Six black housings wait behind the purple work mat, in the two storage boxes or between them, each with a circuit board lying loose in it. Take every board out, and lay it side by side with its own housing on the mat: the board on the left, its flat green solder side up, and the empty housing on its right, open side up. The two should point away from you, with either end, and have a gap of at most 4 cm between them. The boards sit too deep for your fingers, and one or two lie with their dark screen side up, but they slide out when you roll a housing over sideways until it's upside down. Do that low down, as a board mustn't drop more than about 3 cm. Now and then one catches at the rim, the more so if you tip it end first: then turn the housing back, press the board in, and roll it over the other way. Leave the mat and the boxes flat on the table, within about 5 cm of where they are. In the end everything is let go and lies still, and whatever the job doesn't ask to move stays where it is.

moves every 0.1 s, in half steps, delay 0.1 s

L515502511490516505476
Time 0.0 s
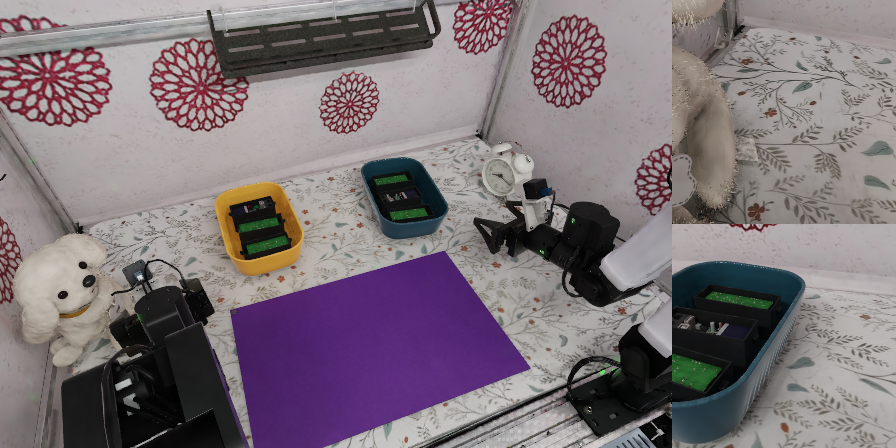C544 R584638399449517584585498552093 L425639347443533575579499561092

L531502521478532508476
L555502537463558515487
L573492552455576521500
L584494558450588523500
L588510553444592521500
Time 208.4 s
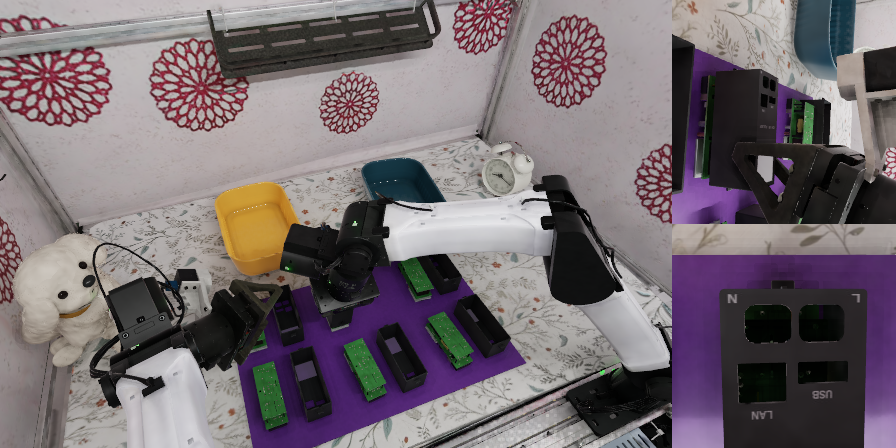C544 R502650352489594531594500534042 L478628334557542571542411518068

R498504499
R500504500
R500504500
R498504499
R498504499
R500504500
R500504500
R496490501501500504490
R494476500501500509490
R491466501502500513490
R489454503503500516490
R475424500503498528490
R460394499503498541490
R447342501497494571490
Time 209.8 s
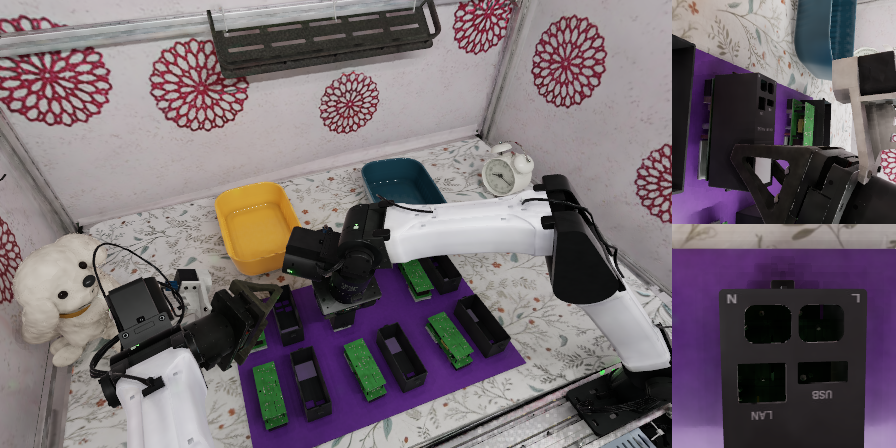C544 R503651352489594531594500534042 L478628334557542571542411518068

R436298502495492597490
R450308504485488615490 L503492516506496496516
R455328508478484623490 L508484532511492491516
R472374509473482618490 L527486551515490480509
R472394508472480615490 L542492563517490470500
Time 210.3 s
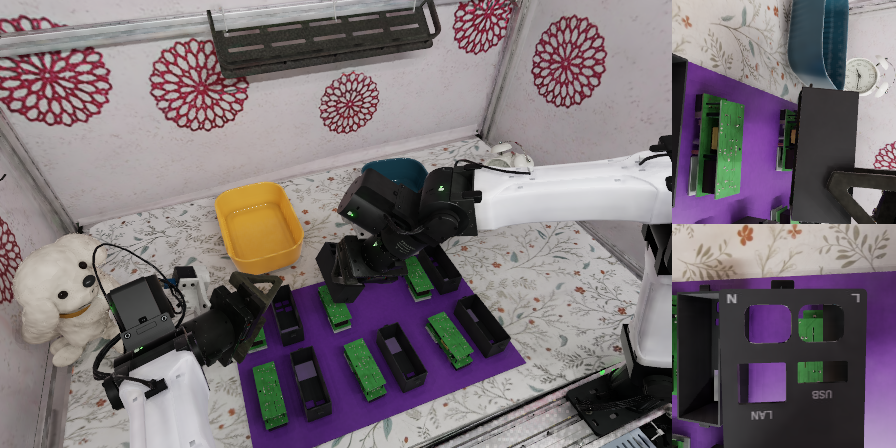C544 R507631352450584521585542532042 L479627337556538574540410517084

R477398505472480615490 L557488570518492464500
R484386505473480618490 L560480573522492461500
R491370508476480621490 L562472572525492462500
R499362508478478623490 L564466568529490463500
R508376509479480618490 L564468561529492465500
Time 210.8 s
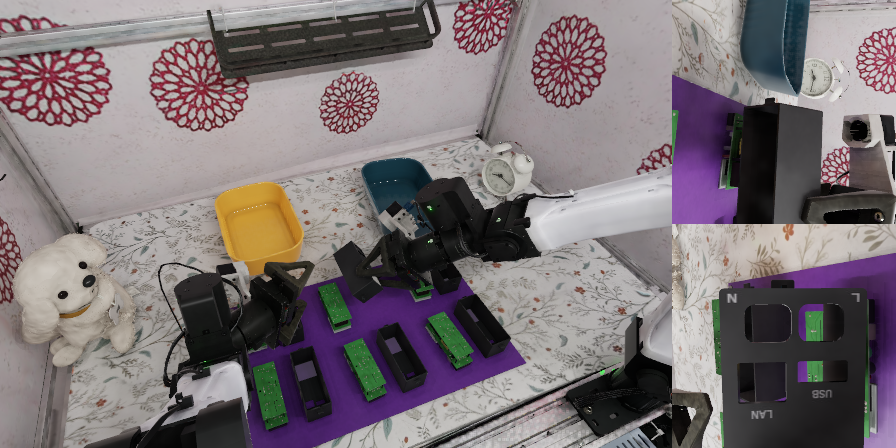C544 R516636356417555504555582515042 L493630347562522575519403513084

R518394510480482609490 L566468556527492465500
R522424516484488592490 L560472548522496472500
R528452522483494575490 L557476538518500479500
R520438515494494561490 L535470527517500487500
R506410508507494553490 L521470520515500492500
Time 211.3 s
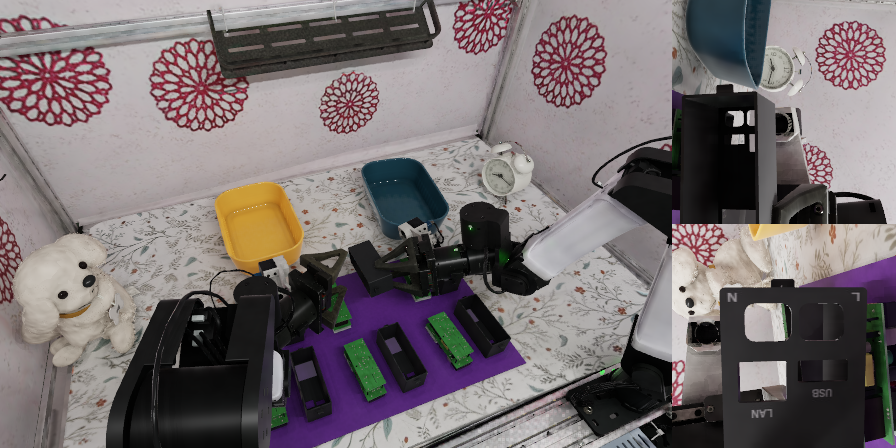C544 R522641361403523498523597493042 L508632356566507575502400508084

R492388497518492546490 L509478511512498496500
R493400496521492539490 L506490508507498498500
R495422496518494529490 L503498505
R497432497517494525490 L503498505
R497440497516494522490 L503500505
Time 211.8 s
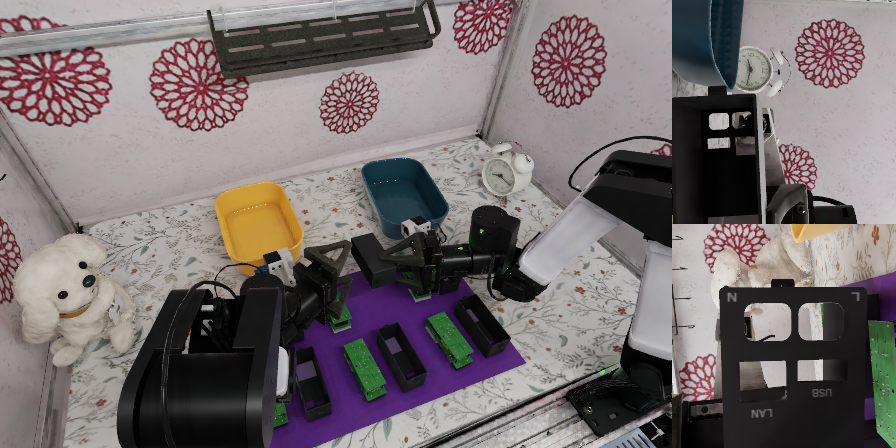C544 R523636362401510498510599492042 L509628357566502575500400503084

R497442497515494520490 L503500503
R499446497515496520490 L503500503
R498454499514498515490
R497460501510498514490
R497470501508500509490
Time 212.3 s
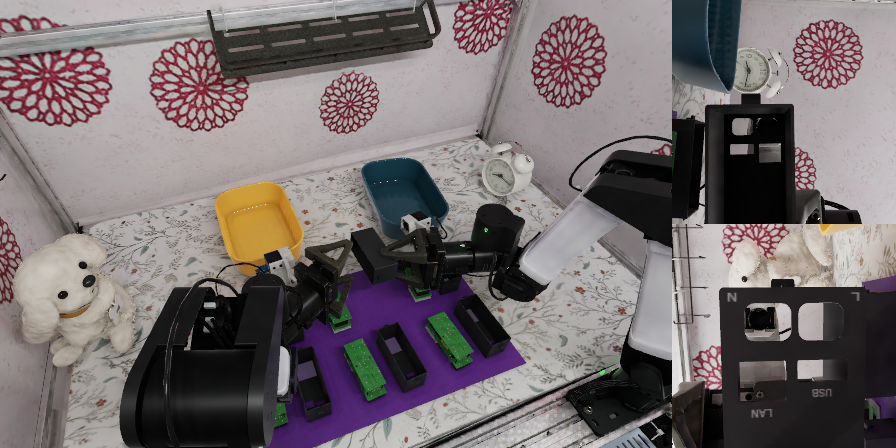C544 R523632361400504496505600496042 L509628358565501576500400502084

R497480501504500506490
R497488503
R497496503
hold
R500504500
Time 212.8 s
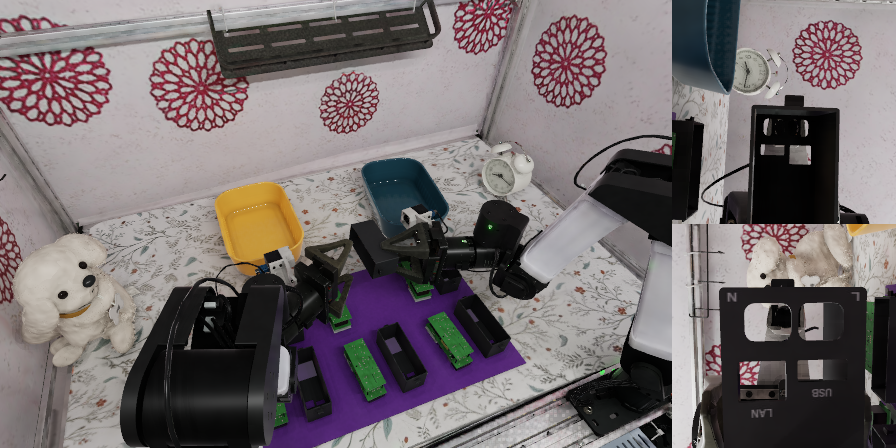C544 R522628361400501496501600499042 L509628358565501576500400502084

R500504500
R500504500
R500504500
R500504500
R500504500
R500504500
R500504500
R500504500 L508512520496498499500
L516522539492494499500
L534520556492494499500
L544512559494494500500
L538504544496498501500
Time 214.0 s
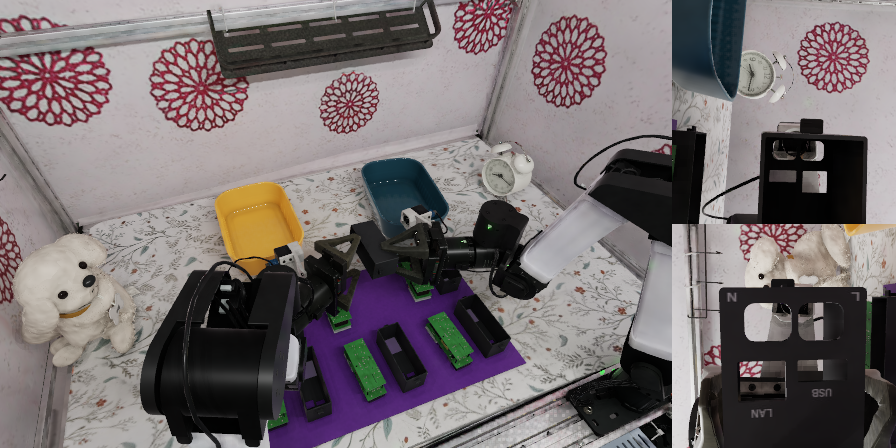C544 R522628361400501496501600498042 L514630364566502576499400503084

L525504525497500501500
L507508511496498501460
L499512504496498501460
L497510503496498501460
L497510503496498501460
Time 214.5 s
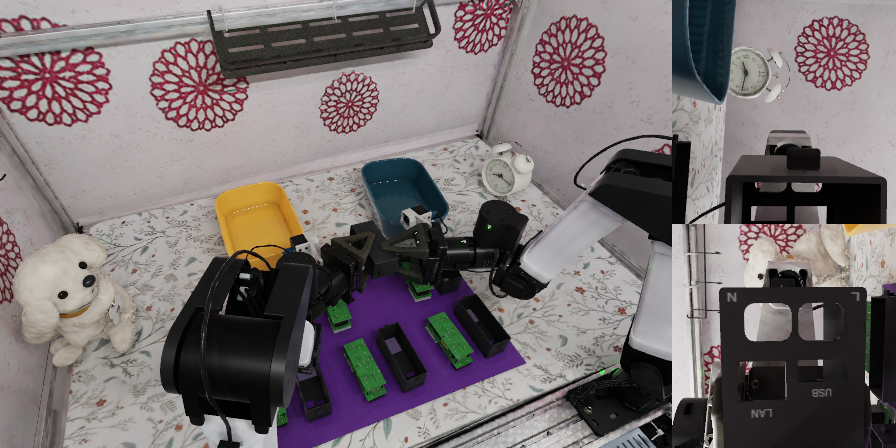C544 R522629361400501496502600498042 L519629368566501575500400502044

L497510503496498501460
L495510503496498501460
L495510503496498501460
L496504499497498501490
L496498499500498500490
R500498500502500501527 L497498497
R500498500502500501527 L497498497
R500498500502500501525 L497498497
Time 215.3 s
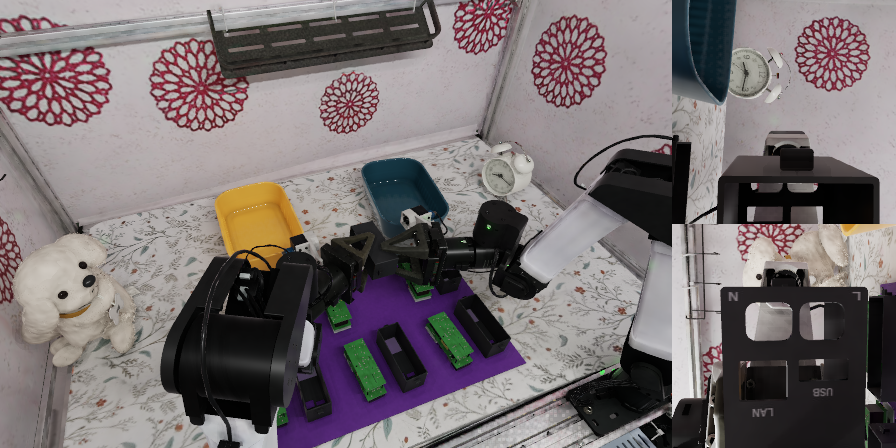C544 R522629361400502496502600498055 L519629368566501575500400502042

L499494497
L499492496
L499492496
L499492496
R523498493503494497500 L499492496
R548494489504490493500 L501492496
R599512483505494466500 L500502494495500515490
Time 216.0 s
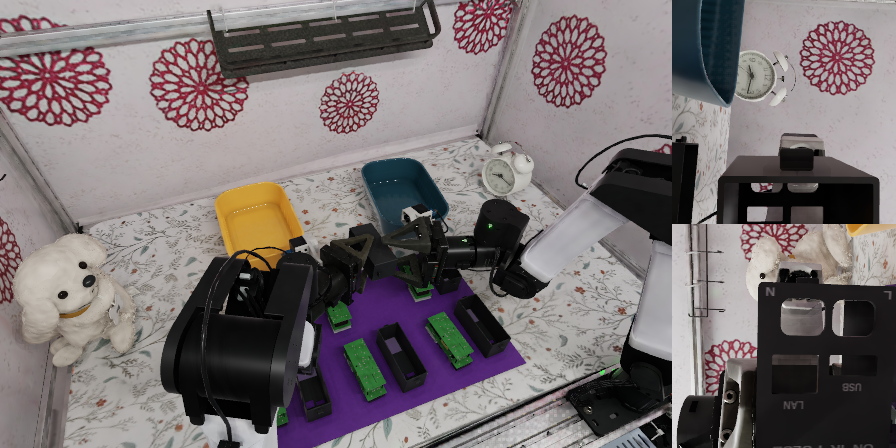C544 R523627361400501495501600500068 L519630368566502575500400504041

R637540474501498439500 L498516493485500531490
R651534460512504413500 L494534481473500556490
R649544445516508389500 L490552473463502574490
R642550442517514373500 L484558472456502587490
R649522445529520362500 L482564466452504593490
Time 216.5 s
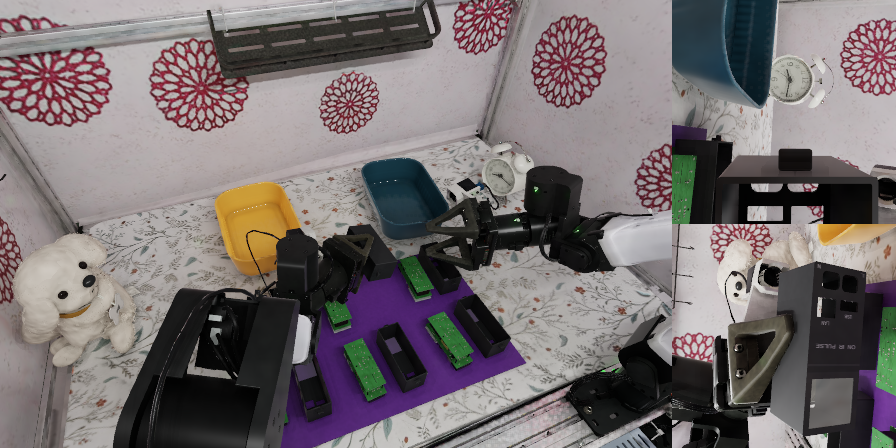C544 R541620361402522501522597514068 L518628366562523575522403511041

R663488447542524356500 L479570463449502595490
R675470445547526349500 L474566459449502597490
R679474438545526340500 L470568458449502597490
R685484440543528335500 L465566459449502597490
R678482442543528341500 L463562460449500597490
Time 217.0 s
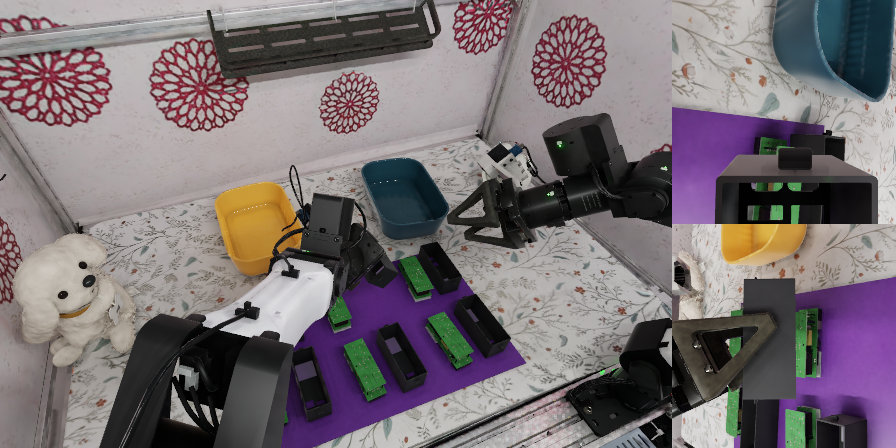C544 R552607357424561522565571528068 L518631364540565565567431527041

R668478451545526353500 L462558458449498597490
R629488461537518384500 L463540458454500594490
R592496470526514416500 L466522463459500590490
R567504482515512442500 L480512477469502574490
R550502489511508461500 L494506485476504557490
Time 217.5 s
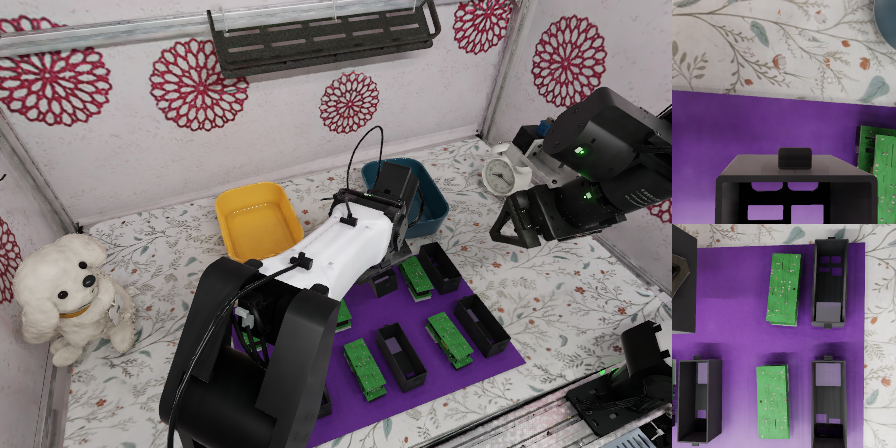C544 R564597344470586542592514537068 L519635362502587549591478535041

R542508499507508473500 L494502487483504539490
R535510501504508480500 L489498488489502528490
R527510503503508484500 L482502485491500520490
R522510503504506487500 L481506487492500516490
R520510503504506487500 L484510490491500514490
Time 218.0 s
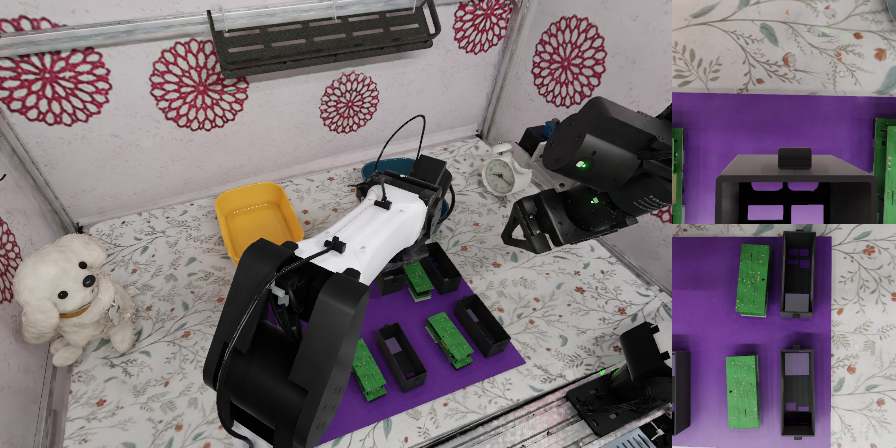C544 R567596343478587544593506536068 L522634362490589545594494533041

R518508502504506487500 L486510491492500512490
R516508503502504488500 L486510491492500512490
R511508504501504492500 L488508492492500510490
R506504502 L489508494495500509490
L493506496496500507490
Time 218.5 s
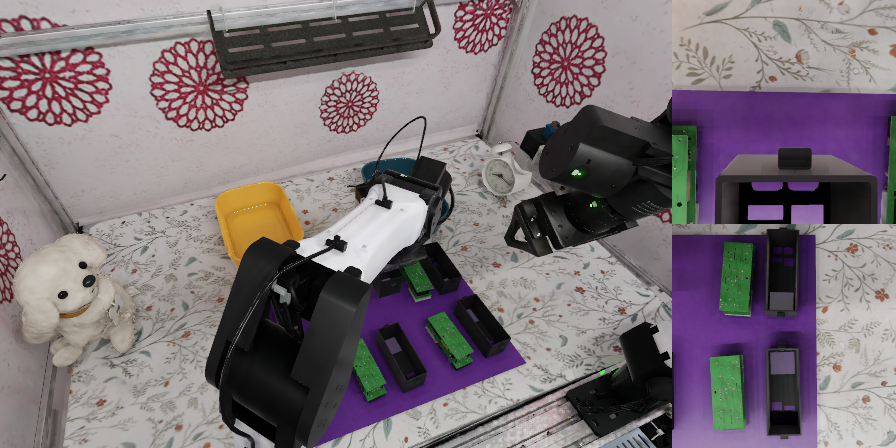C544 R569597343482587546594501534068 L520634361487589543594498533041

L497502497
hold
hold
hold
hold
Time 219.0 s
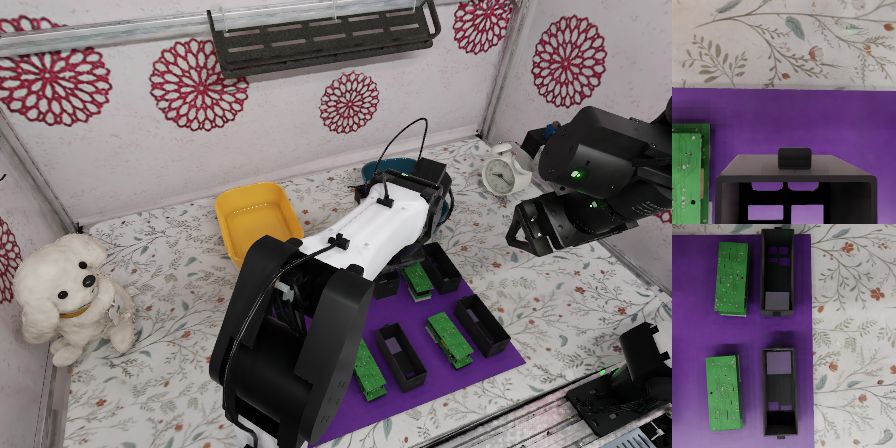C544 R570597343483587546594500533068 L519635360484589542594501533041

hold
L501514509503500497490
L501530517506500496490
L497556522506500496490
L493578521
L485586520
L481586519
L484572516504498495490
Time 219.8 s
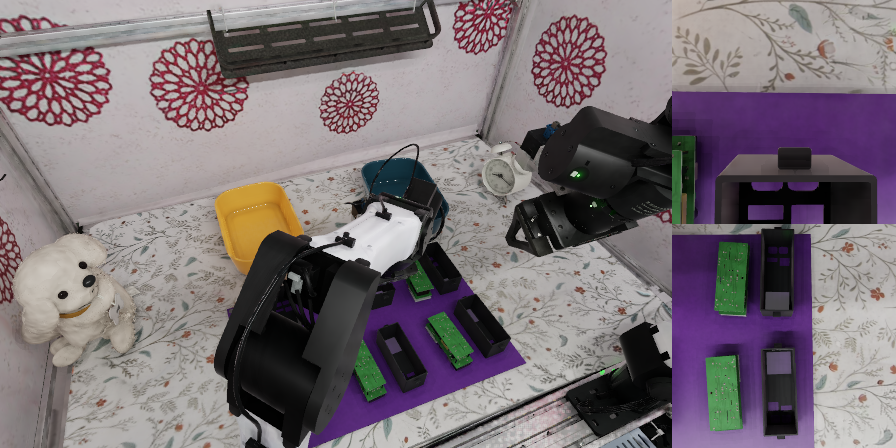C544 R570597343483587546594500533068 L518646362484589542594502533041

L487562515504498495490
L492550512502500494490
L491544508
L492534504499500496490
L494526498
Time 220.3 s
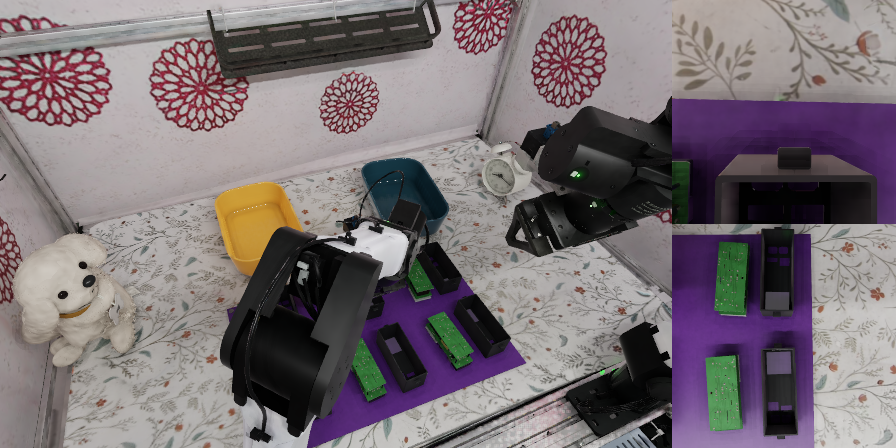C544 R570597343483587546594500533068 L514656363483589542594502534041

L497520497
L497516495
L501508496497500495514
L503500497499500496514
L503500497499500496513
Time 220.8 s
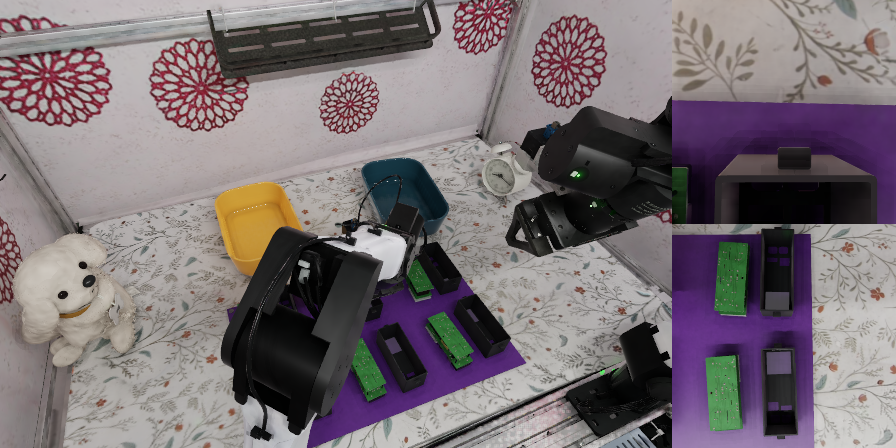C544 R570597343483587546594500533068 L514658363483589542594502534047

hold
hold
hold
L503474499504500493500
L502448501512500489500
L500406500523498487500
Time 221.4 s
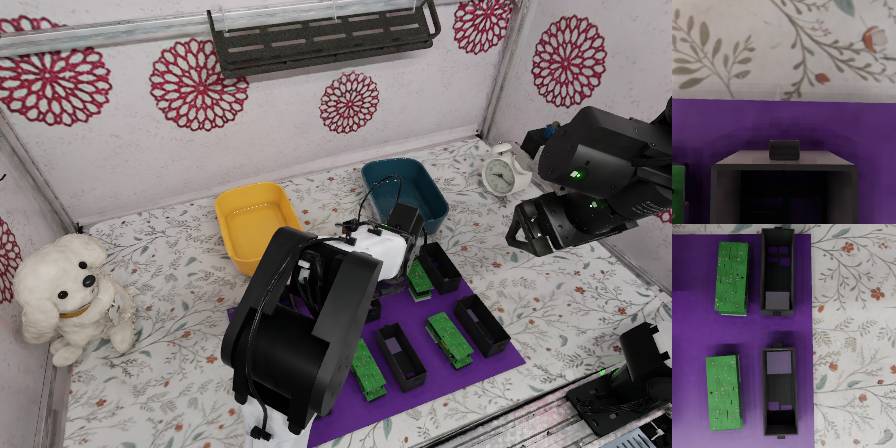C544 R570597343483587546594500533068 L514657363484589543594501534054

L498370499531498483500
L487346470528498486500
L477340442520496490500
L461362396502496501515
L452384368489496509515
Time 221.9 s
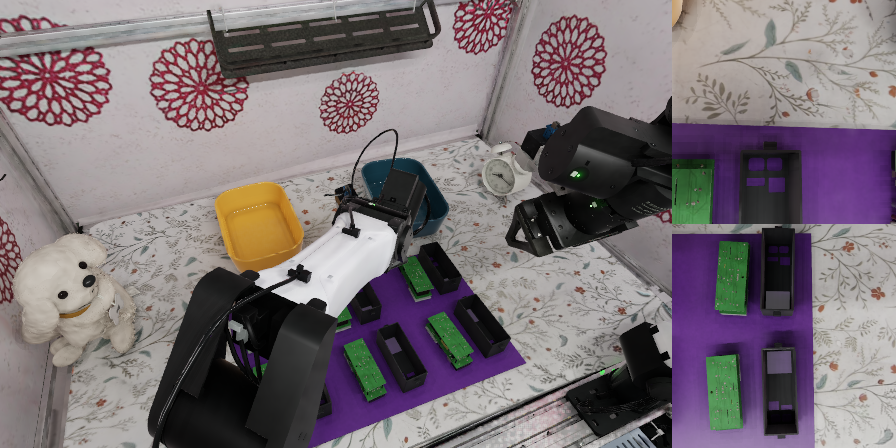C544 R570597343483587546594500533068 L513630360492581558593486533057

L443402348478496514508
L438414338473494518500
L438422338472494520500
L439426342471494522500
L454436373479496518500
